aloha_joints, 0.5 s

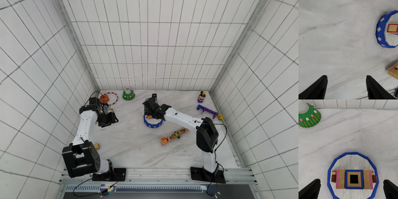R joints 55 115 97 -36 31 37, 399 28 168, 72 5 -70, 5 -100 -2, 91. L joints 13 80 68 -66 24 -1, 281 301 173, 27 -35 -90, 14 -91 39, 55. Camera -129 61 893, 65 0 -76, 0 -100 0
[0.231, 1.399, 1.185, -1.152, 0.413, -0.013, 0.60, 0.964, 2.012, 1.702, -0.637, 0.541, 0.642, 0.99]

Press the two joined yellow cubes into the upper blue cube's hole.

[0.272, 1.373, 1.094, -1.165, 0.168, 0.465, 0.60, 0.958, 2.003, 1.697, -0.649, 0.536, 0.637, 1.00]
